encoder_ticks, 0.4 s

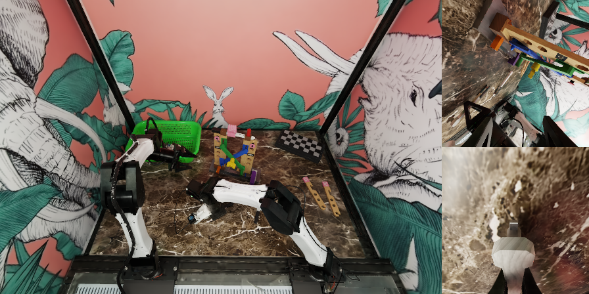R joints 63 131 102 -61 8 -57, 221 70 22, 11 -7 -99, 87 49 6, 13. L joints 4 111 85 -60 62 -28, 383 180 174, 8 -88 -46, 43 -39 82, 55. Camera -122 54 879, 64 0 -77, 1 -100 1
2767,3537,3205,1352,2139,1399,13,2093,3314,3021,1368,2756,1730,55

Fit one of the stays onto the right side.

2766,3546,3196,1322,2142,1394,0,2093,3314,3020,1368,2756,1730,56
